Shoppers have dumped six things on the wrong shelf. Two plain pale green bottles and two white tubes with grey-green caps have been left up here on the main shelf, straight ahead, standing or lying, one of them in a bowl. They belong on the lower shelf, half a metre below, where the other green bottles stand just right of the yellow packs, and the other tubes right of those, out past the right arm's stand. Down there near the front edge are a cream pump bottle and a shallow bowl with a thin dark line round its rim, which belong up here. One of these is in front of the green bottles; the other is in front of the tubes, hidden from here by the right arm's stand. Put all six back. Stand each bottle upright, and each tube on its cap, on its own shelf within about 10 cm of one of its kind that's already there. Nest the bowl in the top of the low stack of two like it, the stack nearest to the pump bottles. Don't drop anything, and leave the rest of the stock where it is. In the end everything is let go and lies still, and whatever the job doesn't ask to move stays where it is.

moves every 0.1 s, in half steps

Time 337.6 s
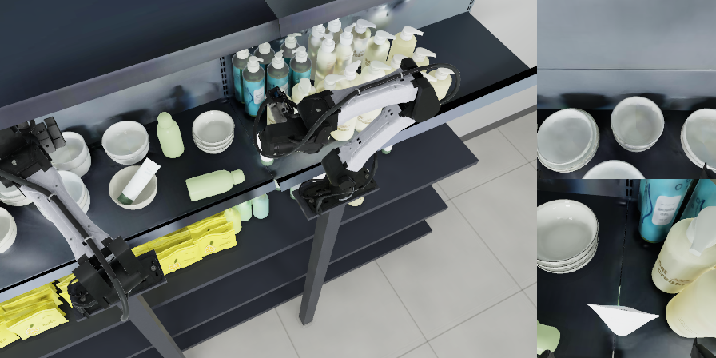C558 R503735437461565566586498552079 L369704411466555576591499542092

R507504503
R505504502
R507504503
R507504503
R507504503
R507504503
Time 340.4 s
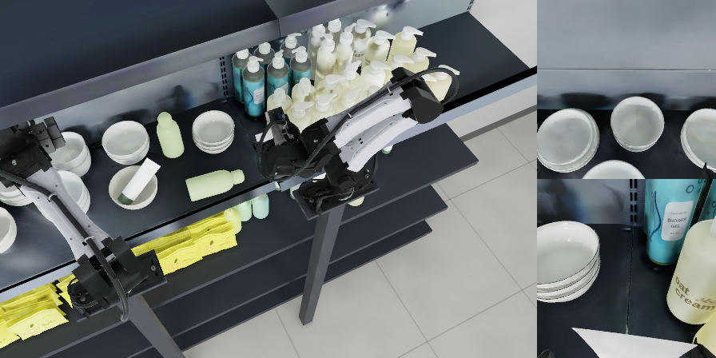C558 R499750442453543577586504551079 L369704411466555576591499542092

R500512515512502497500
R502510514511502494500
R503504512508502493500
R502502510505502494500
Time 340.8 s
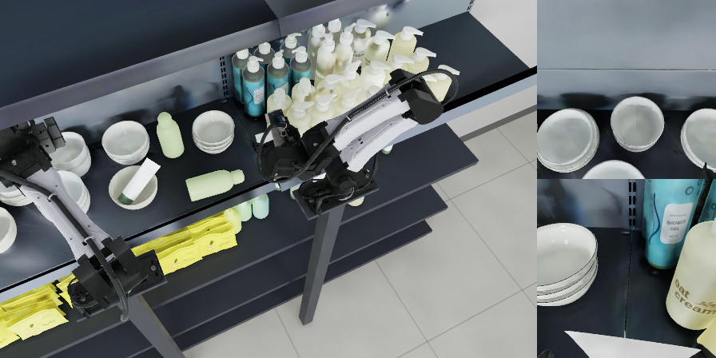C558 R499751443452539579586503551079 L369704411466555576591499542092

R501500507504502495500
R501500507
R501502507
R500502504
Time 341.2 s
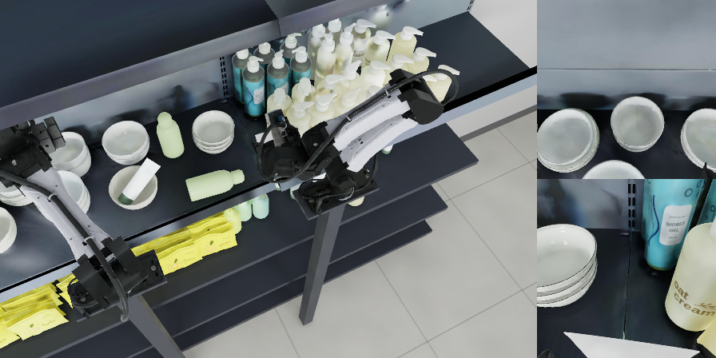C558 R499751444453539579586502551079 L369704411466555576591499542092

R500502504
R500500504
R500500504
R500500504
R500500504
R500500504
R500500504
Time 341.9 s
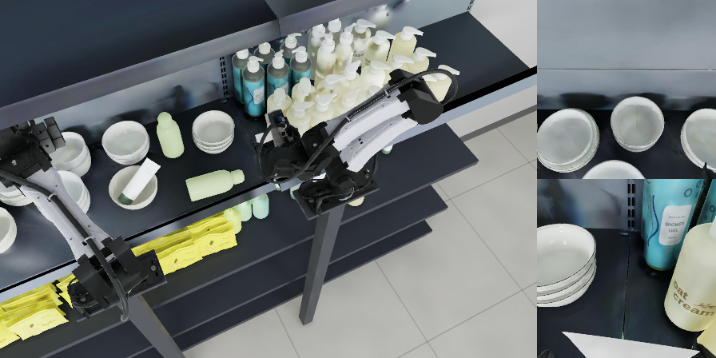C558 R499751444453539579586502551079 L369704411466555576591499542092

R500500504
hold
hold
hold
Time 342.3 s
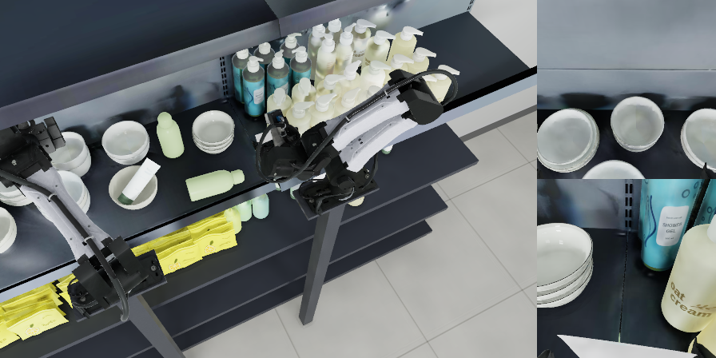C558 R499751444454539580587500550079 L369704411466555576591499542092

hold
R498500499497500501460
R498500499497500501460
R498500499497500501460
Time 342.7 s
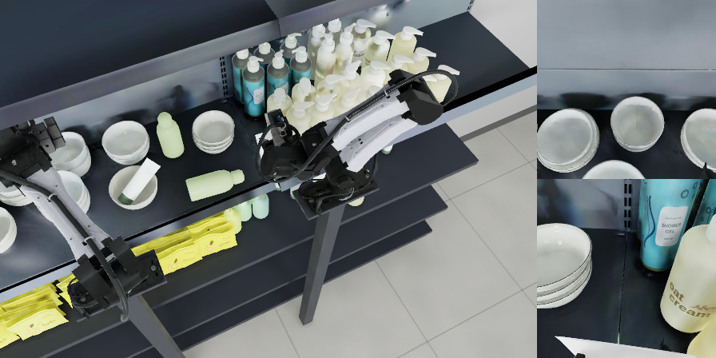C558 R499751444454539580587500550040 L369704411466555576591499542092

R496500498497498501460
R497500497497498501463
R499500497499498502463
R499498497499500502463
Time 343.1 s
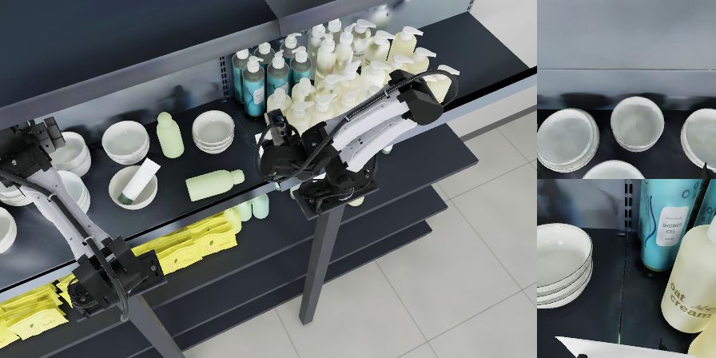C558 R499751444454539580587500550038 L369704411466555576591499542092

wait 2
R499482497
R499464497
R495428498
R488398497499500513490
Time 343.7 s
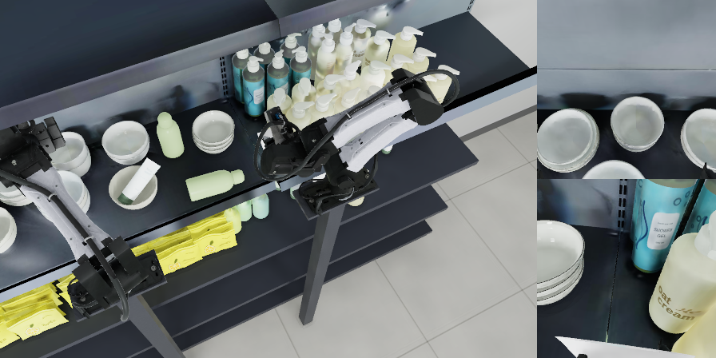C558 R500747445457541581586493550038 L369704411466555576591499542092

R484368506496500518490
R485356519494500517490
R490356537494496513490
R491366544495490506490
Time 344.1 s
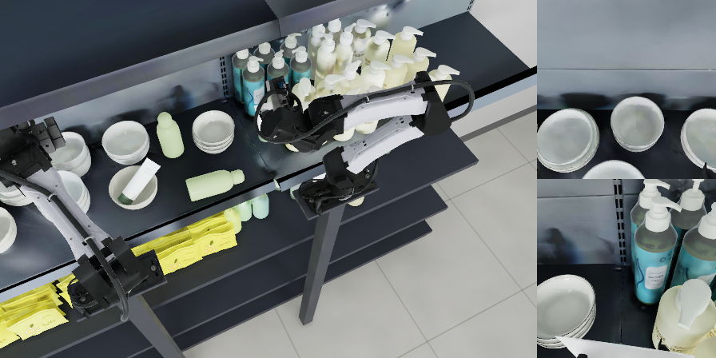C558 R499725450456538581589505546038 L369704411466555576591499542092

R493380549497482501490
R489386552499474502490
R493400549503468503490
R492410542506464505490
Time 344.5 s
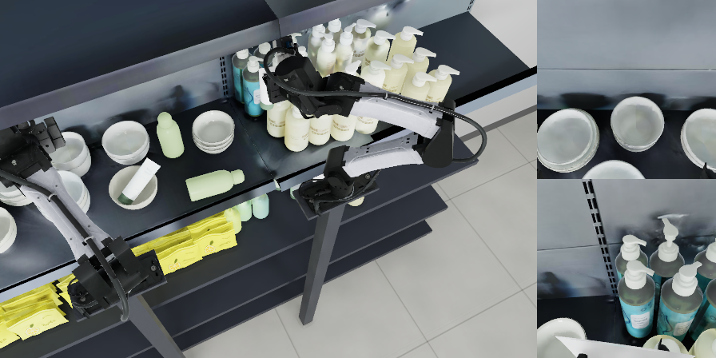C558 R502709463456537582589509544038 L369704411466555576591499542092

R499428537508462506490
R506438536512462508490
R505444527512462508490
R513446515516464509490
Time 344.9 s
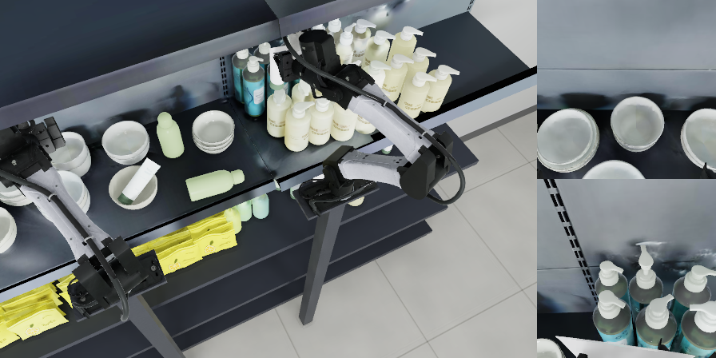C558 R508705474454536581588509546038 L369704411466555576591499542092

R522446510517466512490
R525446507518468513490
R529452498517470510490
R533456491519472507490
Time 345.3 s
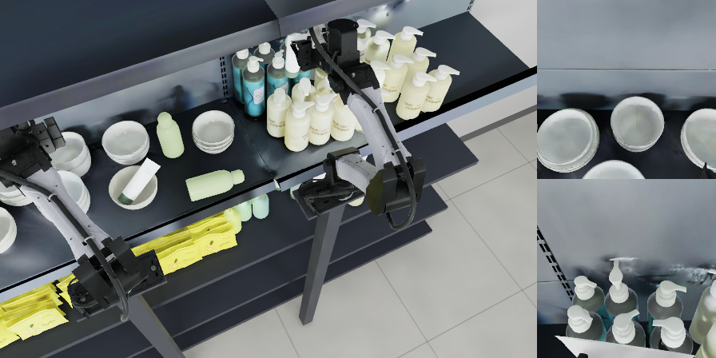C558 R520701481453530583588510547037 L369704411466555576591499542092

R536454488519474507490
R539458483519478502490
R540462479516482499490
R541464477515484496490
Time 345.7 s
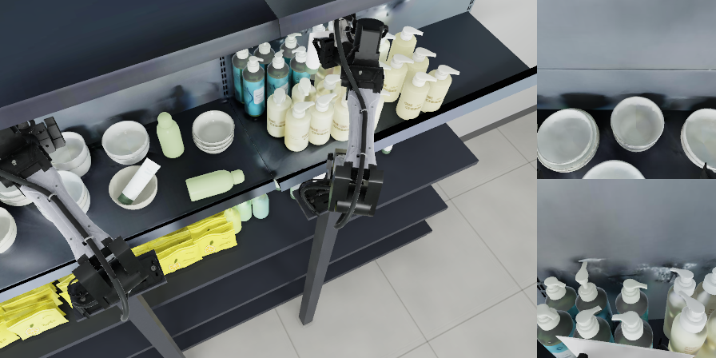C558 R534701483457529585590509543037 L369704411466555576591499542092

R545458474514488493490
R546458472513492491490
R546456471512494488490
R548456471511498485490
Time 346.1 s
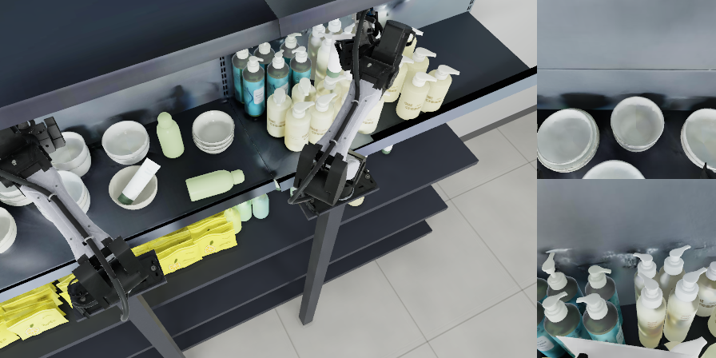C558 R548701480466533588594509533037 L369704411466555576591499542092

R550458472512500483490
R552460473511502481490
R554462474512504479490
R556462475513504477490
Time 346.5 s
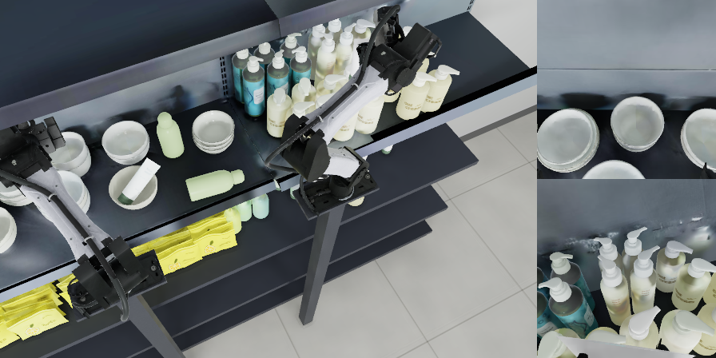C558 R562701475479540589598507520037 L369704411466555576591499542092

R557464476511504476490
R557466476511504476490
R560468475512504475490
R560470475513504477490
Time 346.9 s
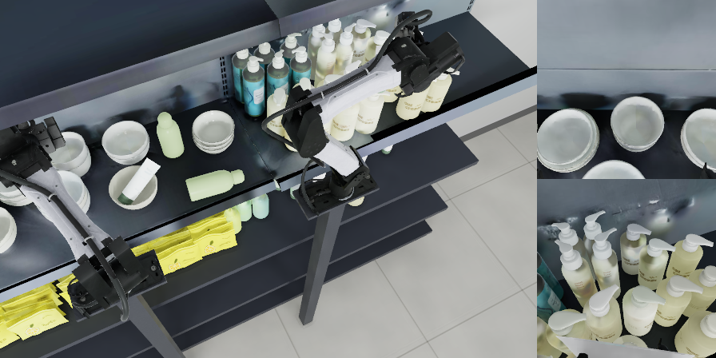C558 R575702469492546589600502507037 L369704411466555576591499542092

R557480476513500477490
R556490479512498479490
R555496481514498480490
R548508487515494482490
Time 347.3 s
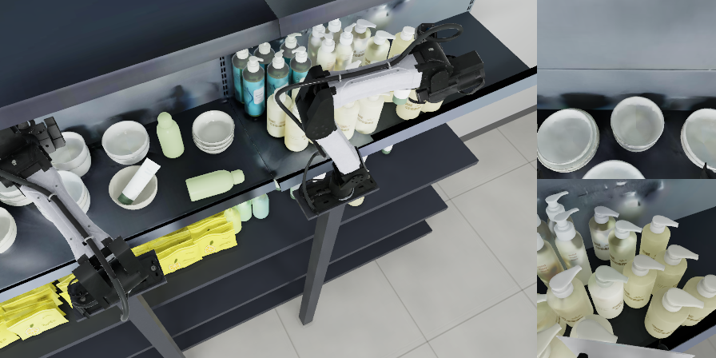C558 R588707464500549587600498501037 L369704411466555576591499542092

R538522493517490488490
R531536499519488493490
R527548504518488499490
R523552506520488500490
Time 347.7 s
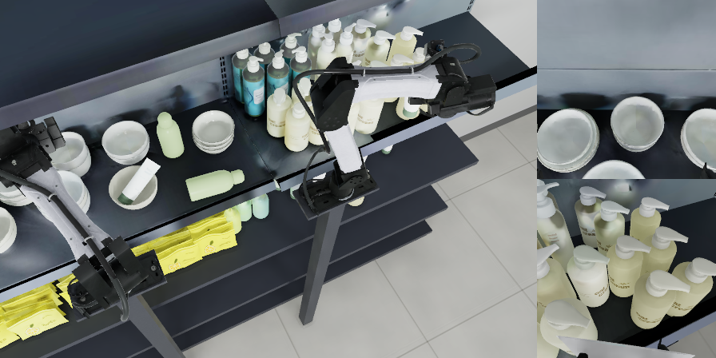C558 R595717462498549587600497504037 L369704411466555576591499542092

R521552507522490501490
R518554508522490501490
R516554509522490501490
R516554509522490501490
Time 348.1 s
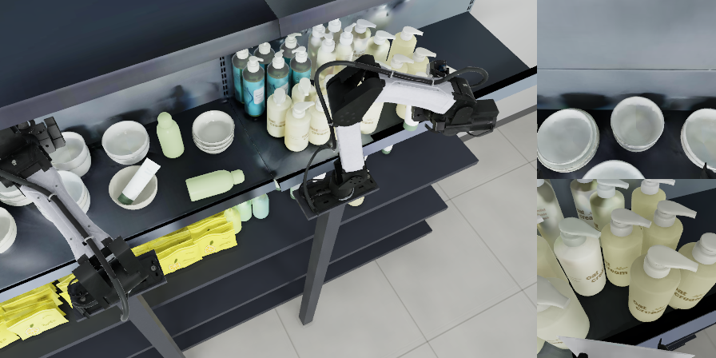C558 R599730461493548587600500508037 L369704411466555576591499542092

R514556508522492501490
R513556510522494501490
R511556509522494501490
R509556509521496503490
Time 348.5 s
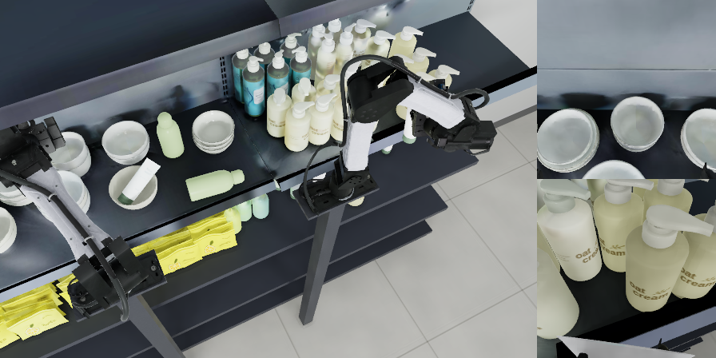C558 R602746461488546588599501513037 L369704411466555576591499542092

R507558508519496502490
R507556508519496502490
R506558507519498502490
R506560507520498500490
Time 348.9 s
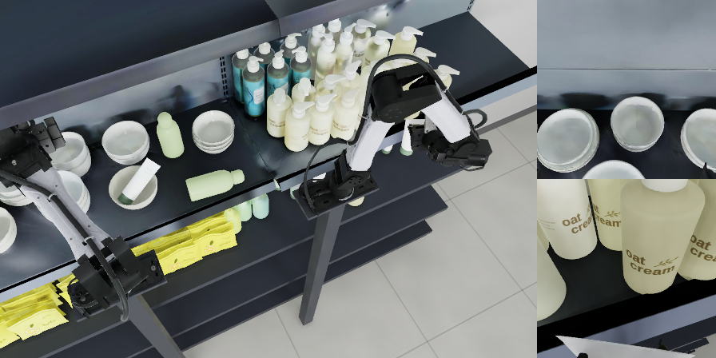C558 R604760461485545588599502516037 L369704411466555576591499542092

R504560506519498502490
R501560507519500502490
R501560507517500501490
R498558508516502503490
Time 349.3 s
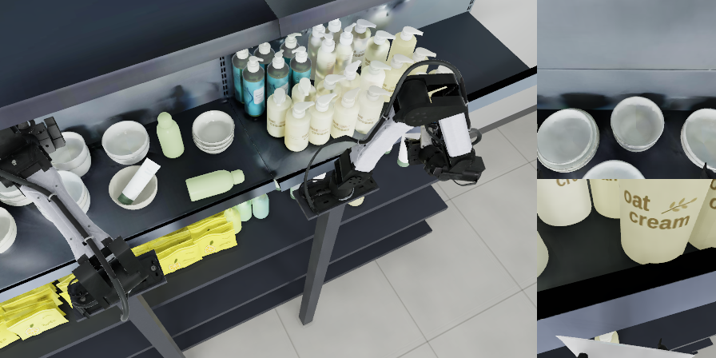C558 R605775460483545588598501518037 L369704411466555576591499542092

R498560508516502503490
R497560507515502505490
R494562508515502505490
R494562508516502503490
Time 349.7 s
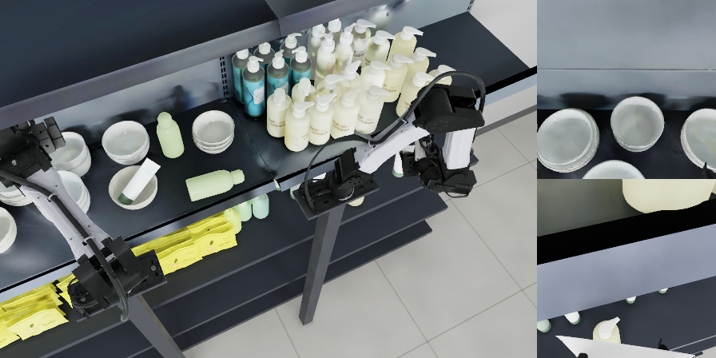C558 R604790460481544588598502520037 L369704411466555576591499542092

R497562507516502503490
R500562509514504502490
R507562510514504498490
R507560510515504500490
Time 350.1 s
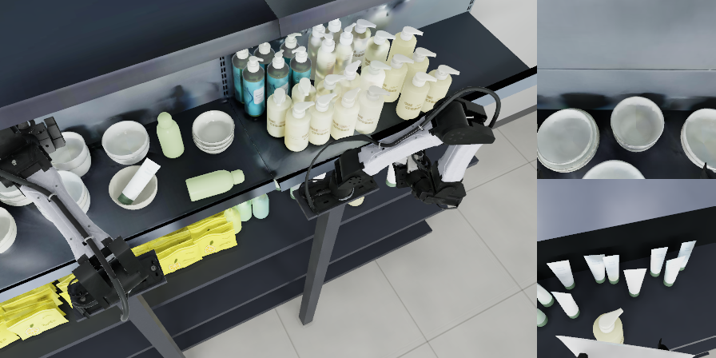C558 R603803460480543588598502521037 L369704411466555576591499542092

R501562512514504502490
R501562512515504500490
R500560513515506500490
R499560513515506500490
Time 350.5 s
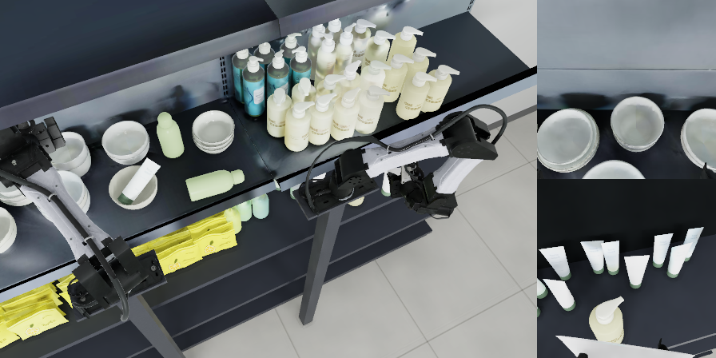C558 R602819460481543588598501521037 L369704411466555576591499542092

R494560513514506502490
R493558515514506504490
R491558516514506504490
R491560516515508507490
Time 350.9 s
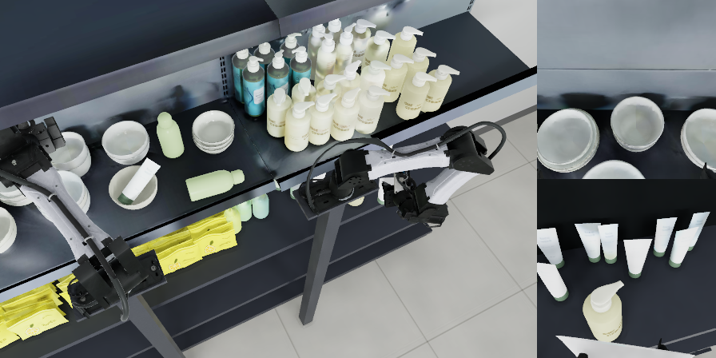C558 R600834460482544588598499520037 L369704411466555576591499542092

R488560517514508508490
R486558516514508508490
R485552518514508508490
R485546518516508509490
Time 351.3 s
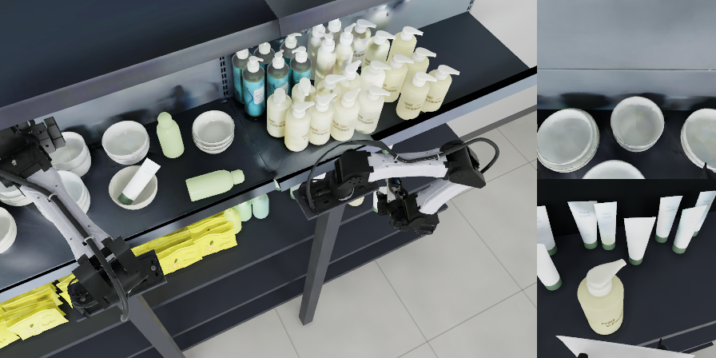C558 R598848460485545588598498518037 L369704411466555576591499542092

R485530518515506511490
R487518518516506509490
R492510518515504507490
R492508518516504507490
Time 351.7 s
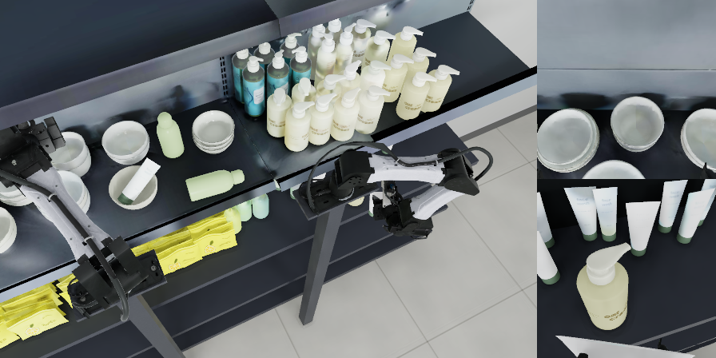C558 R597855460486545588599499517037 L369704411466555576591499542092

R492502518516504507490
R491498520515504507490
R492494518515504505490
R491494520516504507490
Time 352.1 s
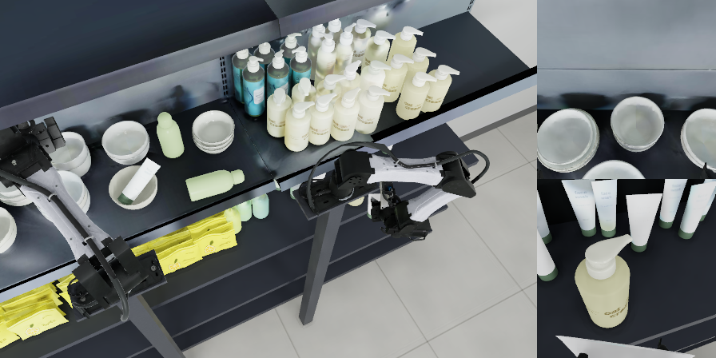C558 R596859460486545588599499516037 L369704411466555576591499542092

R490496517516502507490
R490494517516502509490
R493486519516502507490
R492480518516502507490
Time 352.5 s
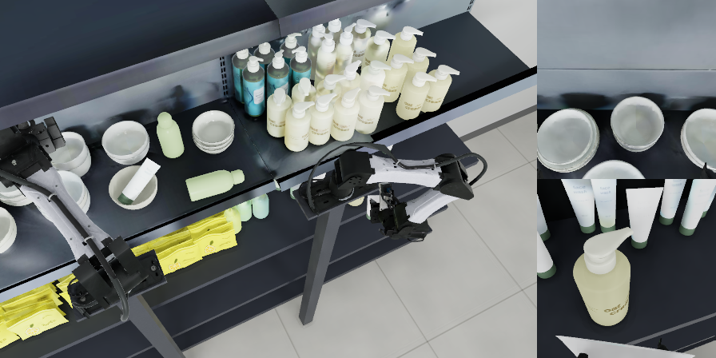C558 R596861460487545588599499516037 L369704411466555576591499542092

R492478518516502507490
R494478517517502506490
R493478516517502506490
R493478516517502506490
R494478517517502506490
R494478517517502506490
R494478517517502506490
R494478517517502506490
R494476517517502506490
